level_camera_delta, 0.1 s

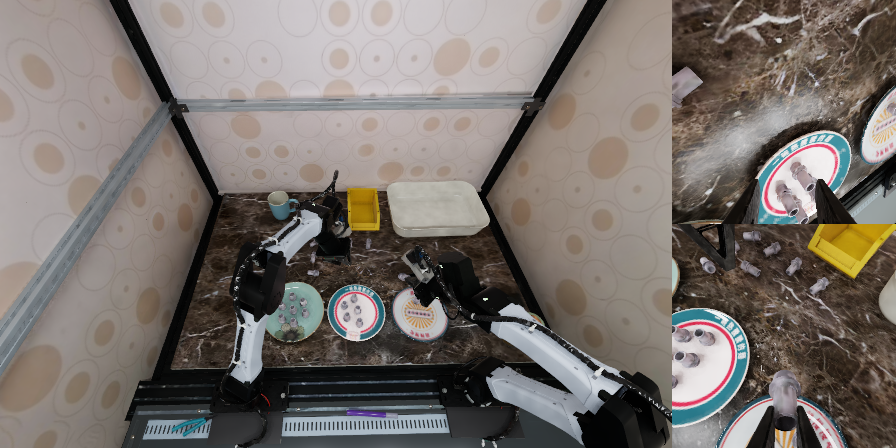R 213 727 376, -45 67 59, 74 -8 67, 15. L 25 780 464, 43 90 -10, 86 -44 -27, 36. Camera 877, 0 78 62, 100 0 0

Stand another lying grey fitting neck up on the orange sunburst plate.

R534532464475516491494 L459510512533552513501
